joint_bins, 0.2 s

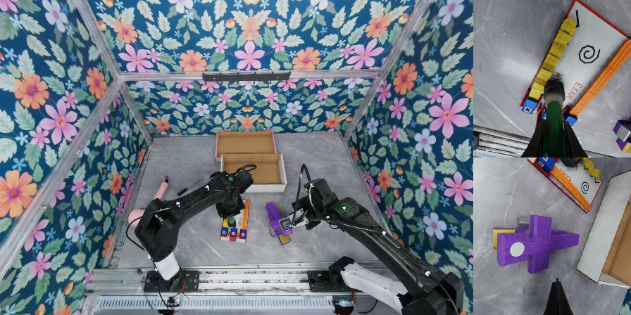R joints 29 59 50 -52 -13 -85, 202 -151 151, 29 41 -86, 81 38 45, 0. L joints -44 99 77 -67 0 -66, 225 88 95, 0 0 -100, 37 -93 0, 20. Camera -107 50 910, 61 1 -79, 0 -100 -2

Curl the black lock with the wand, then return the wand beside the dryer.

128 128 128 128 128 128 0 128 127 127 128 129 99 0
